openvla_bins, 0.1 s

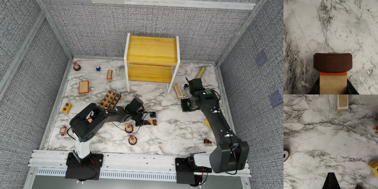R 253 72 902, -5 25 97, 99 -11 8, 0. L 48 171 1004, 71 38 59, -6 87 -48, 31. Camera 981, 2 -48 -88

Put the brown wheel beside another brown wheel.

124 126 130 131 127 128 110 128 126 123 128 130 129 0
